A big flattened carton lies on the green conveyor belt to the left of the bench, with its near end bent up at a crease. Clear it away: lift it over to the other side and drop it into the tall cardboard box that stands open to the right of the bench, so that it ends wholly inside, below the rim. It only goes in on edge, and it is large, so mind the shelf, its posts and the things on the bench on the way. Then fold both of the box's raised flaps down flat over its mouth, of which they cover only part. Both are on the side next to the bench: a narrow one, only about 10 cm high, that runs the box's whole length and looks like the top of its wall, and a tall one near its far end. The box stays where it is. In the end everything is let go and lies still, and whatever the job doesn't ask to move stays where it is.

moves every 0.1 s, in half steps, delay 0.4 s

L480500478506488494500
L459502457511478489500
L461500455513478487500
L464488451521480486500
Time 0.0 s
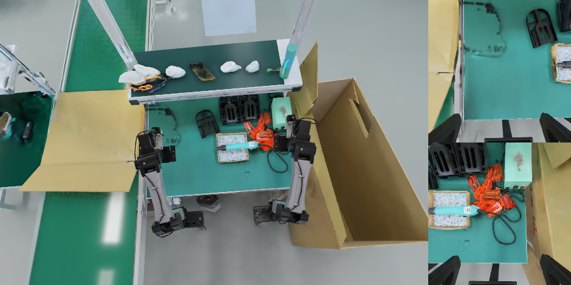C570 R561782354494589546600503508092 L426784343499590544600498505092

L465488455527482484500
L469492464523484486500
L467494465523486486500
L464494467527486486500
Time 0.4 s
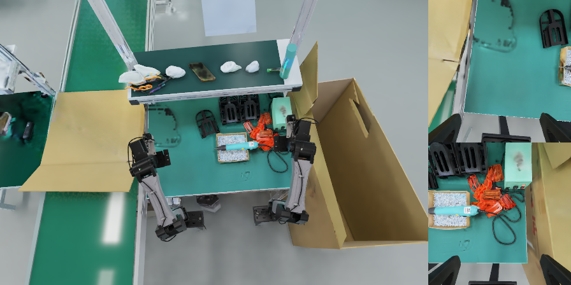C570 R561782354494589546600503508092 L419786337497589545598494519092

L466496471525488486500
L464498471525488488500
L464496473529488488500
L468498475525490488500
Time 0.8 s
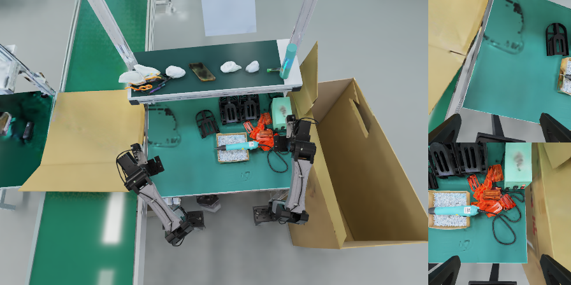C570 R561782354494589546600503508092 L409787328495586552592484535092

L462500477527488488500
L457500481529488488500
L457506483525488488500
L449510482525486486500
